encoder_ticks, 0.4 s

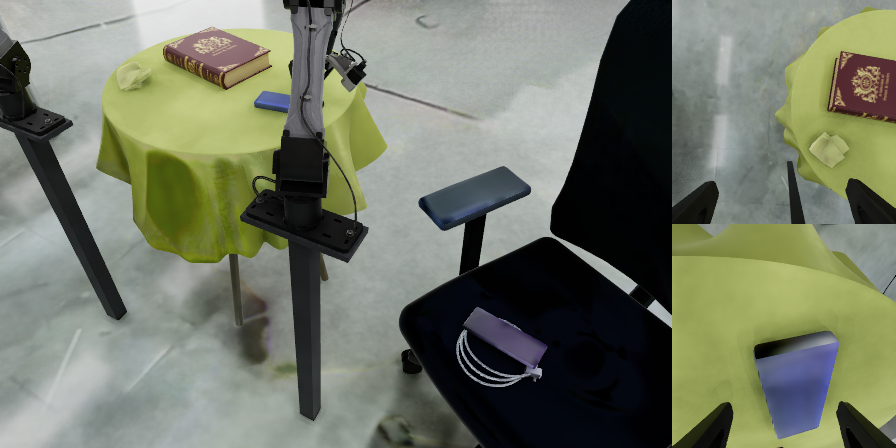R joints 22 129 103 -74 -14 105, 345 -164 41, -26 17 -95, -96 -11 24, 78. L joints 12 75 99 -84 7 11, 275 387 318, 50 -1 -87, -2 -100 0, 92. Camera -530 -669 608, 64 31 -70, 45 -89 2
2296,3510,3221,1203,1889,3244,78,2181,2906,3175,1096,2131,2172,92

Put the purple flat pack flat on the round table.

2200,3449,3193,1153,1925,3144,78,2181,2906,3175,1096,2131,2172,92
